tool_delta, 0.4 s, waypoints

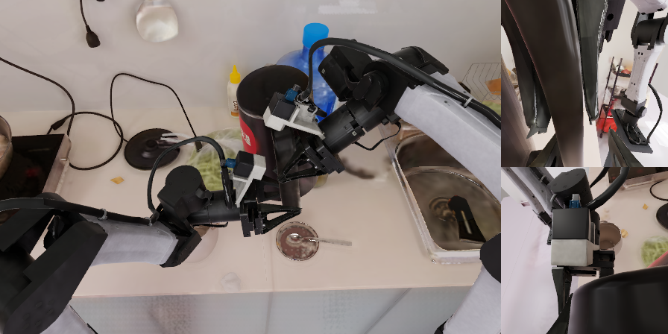R 53 445 357, -75 62 -22, -10 22 97, 18. L 70 503 340, 100 -8 4, 3 -13 -99, 47. Camera 725, 0 77 64, 100 0 0

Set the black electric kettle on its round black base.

R500500500500500500482 L508492511504502502484
